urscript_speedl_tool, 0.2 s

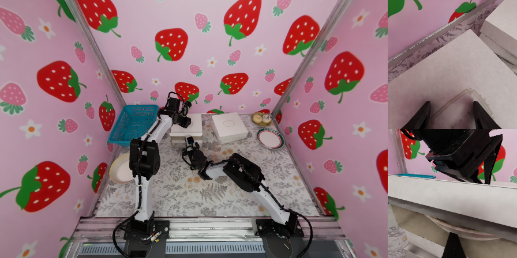R -50 697 493, -38 -5 93, 93 -1 38, 0. L -52 653 607, 39 75 54, 80 2 -60, 54. Camera 798, 0 77 64, 100 0 0

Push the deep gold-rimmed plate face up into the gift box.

speedl(in_tool([0.000, -0.001, -0.001, 0.00, 0.00, 0.00]), a=5) # right
rq_move(254) # right
speedl(in_tool([0.000, 0.000, 0.000, 0.00, 0.00, 0.00]), a=5) # left
rq_move(108) # left
